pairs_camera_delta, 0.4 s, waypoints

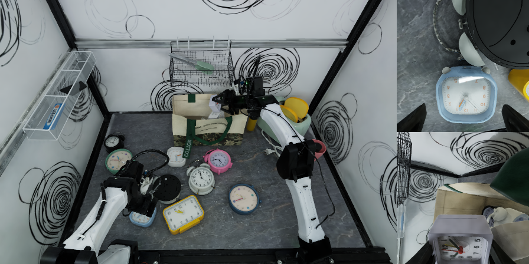R 87 -130 963, -85 -3 53, 46 45 77, 59. L -218 282 818, 1 52 86, 96 24 -16, 93. Camera 886, 0 -64 -77

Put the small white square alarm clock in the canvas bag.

R: position x=-46 y=+9 z=+9 rotation rx=-0.2 ry=+4.4 rz=+1.4 grip=-14 | L: position x=+0 y=+0 z=+0 grip=+1
